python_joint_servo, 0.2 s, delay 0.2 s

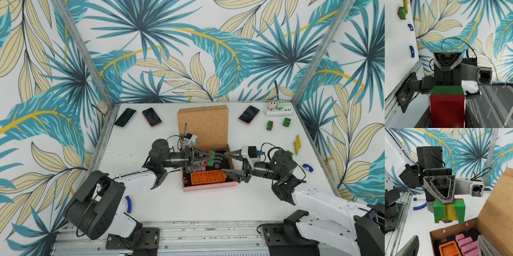R joints 28 59 17 41 -47 -2, 208 -58 229, 26 97 -1, 97 -26 0, 65. L joints -31 82 30 53 60 -90, 222 6 230, -1 -100 0, 1 0 100, 32. Camera -128 65 859, 62 0 -78, -2 -100 -2
right.servo_j([0.493, 1.035, 0.304, 0.721, -0.815, -0.033])
right.gripper.move(0.065)
left.servo_j([-0.535, 1.433, 0.527, 0.919, 1.043, -1.570])
left.gripper.move(0.032)

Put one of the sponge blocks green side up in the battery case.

right.servo_j([0.615, 1.186, 0.392, 0.781, -0.691, -0.034])
right.gripper.move(0.066)
left.gripper.move(0.021)
